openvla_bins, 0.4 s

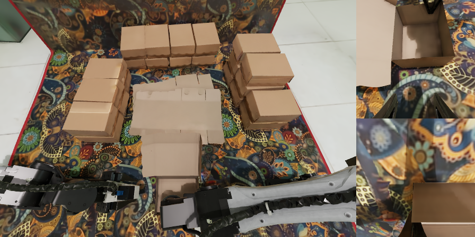R 66 272 496, 1 45 89, -100 1 1, 2. L -138 219 484, 71 28 65, -2 93 -38, 50. Camera 617, -1 -45 -89

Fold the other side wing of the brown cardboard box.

128 128 128 128 128 128 0 128 96 126 174 143 131 151
